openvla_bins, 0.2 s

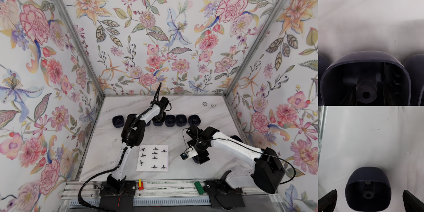R 226 297 821, -3 65 76, -40 -70 59, 95. L -2 113 1032, -1 45 89, 100 1 0, 37. Camera 910, 0 -64 -77

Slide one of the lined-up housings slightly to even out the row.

128 128 128 128 128 128 255 128 128 126 128 128 128 96
